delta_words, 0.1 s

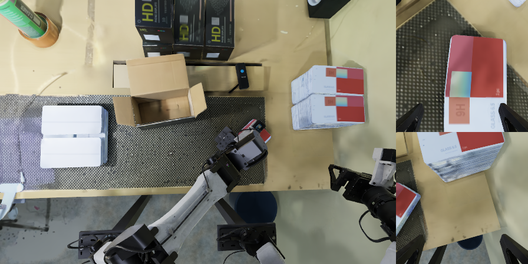R 466 554 -58, 11 88 47, 97 1 -25, 94. L 207 707 31, 41 85 33, 72 -9 -68, 94. Camera 769, 9 99 9, 100 -9 0

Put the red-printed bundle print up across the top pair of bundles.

R tipaway 0 open 1 L right 19 up 5 near 1 tipaway 1 cw 2 tipright 2 open 1
